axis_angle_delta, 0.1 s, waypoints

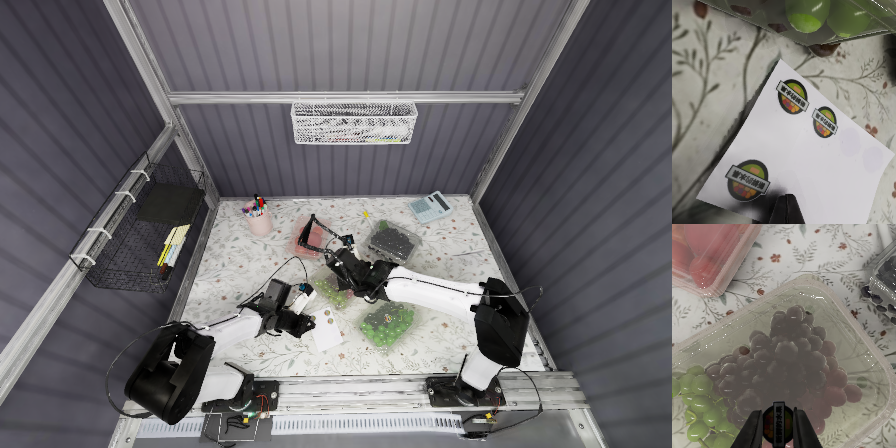R 310 -1 134, 65 11 -75, 20 -98 2, 19. L 184 121 15, 11 -64 -76, -53 -69 50, 0. Camera -118 47 879, 64 -1 -77, -2 -100 0

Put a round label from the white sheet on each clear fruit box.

right position: 1.6 1.4 -2.3; rotation: 0.19 0.09 0.98 3.8; gripper: 0.7
left position: -0.3 0.4 -0.4; rotation: 0.85 0.51 0.12 2.0
